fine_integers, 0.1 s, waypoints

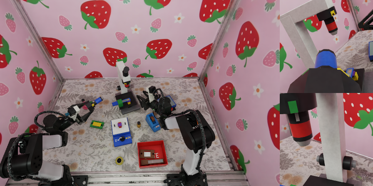R 430 -81 187, 73 68 0, 68 -73 -10, 52. L 327 213 208, 63 -77 9, -69 -61 -39, 56. Camera -141 -67 884, 64 -1 -77, -2 -100 -1
42966,-8123,18662,-17845,-5979,-17159,5230,32695,21273,20760,15234,-11490,20303,5618

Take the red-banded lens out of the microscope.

42810,-6269,20901,-16178,-6652,-17920,5186,32684,21286,20738,15232,-11518,20321,1491
